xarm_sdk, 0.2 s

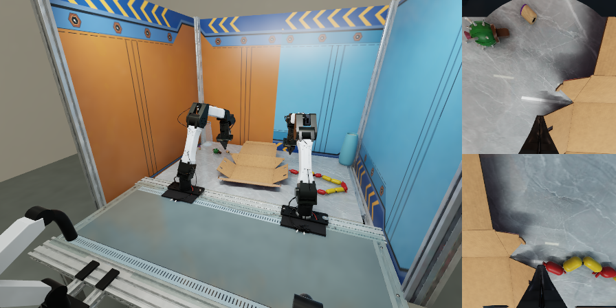R 462 -183 111, 23 3 -97, 10 -99 0, 0. L 409 241 106, 16 3 -99, 12 -99 -1, 0. Camera -828 -270 634, 86 33 -39, 36 -93 0
right.set_servo_cartesian([462.0, -183.0, 111.1, -179.8, -13.5, 6.0])
right.set_gripper_position(0)
left.set_servo_cartesian([408.8, 240.6, 105.6, -179.4, -9.6, 6.5])
left.set_gripper_position(0)

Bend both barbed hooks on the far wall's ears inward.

right.set_servo_cartesian([475.5, -181.6, 97.2, -180.1, -11.9, 6.9])
left.set_servo_cartesian([423.3, 241.6, 94.3, -180.2, -10.0, 6.2])
